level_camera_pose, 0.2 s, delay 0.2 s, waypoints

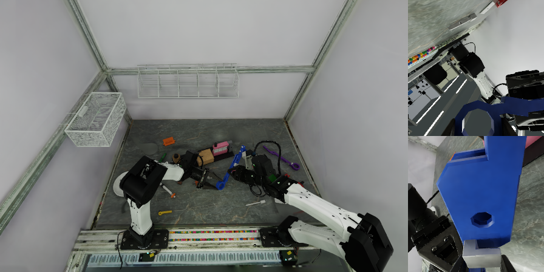R 141 715 367, -63 59 50, 71 70 7, 33. L 74 748 322, 91 13 -40, 39 -61 69, 42. Camera 871, 1 77 64, 100 -1 0
R535679342437559550571570507033 L519687330591513460539439569042

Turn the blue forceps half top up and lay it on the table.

R535678342437558552570571507034 L519687330591513461539439569029
